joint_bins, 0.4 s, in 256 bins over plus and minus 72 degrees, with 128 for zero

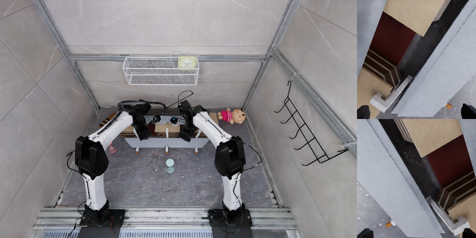R joints 28 116 107 -67 7 -36, 404 -119 146, 26 0 -97, 85 -47 22, 89. L joints -23 114 105 -65 -7 40, 417 148 146, 28 0 -96, -85 -47 -25, 89. Camera -125 -53 888, 65 -1 -76, 0 -100 0

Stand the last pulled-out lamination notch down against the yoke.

128 128 128 128 128 128 255 128 128 128 128 128 128 254
